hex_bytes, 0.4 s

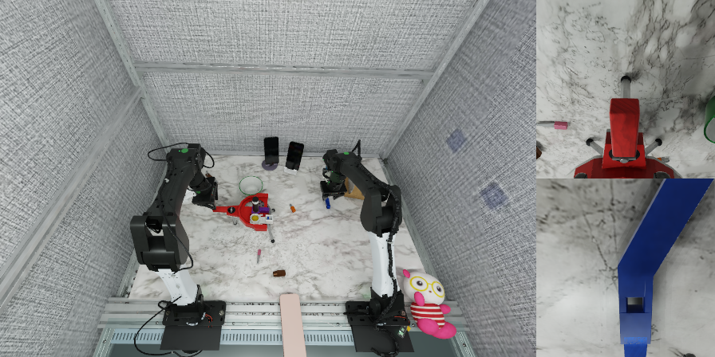R 295 835 546, 1 100 -3, 100 -1 9, 43. L -182 701 432, 25 97 0, 3 -1 100, 37. Camera 882, 2 79 62, 100 -2 0

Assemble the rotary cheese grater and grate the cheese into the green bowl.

7F780289D80F8017F28E8800800800800800800A03
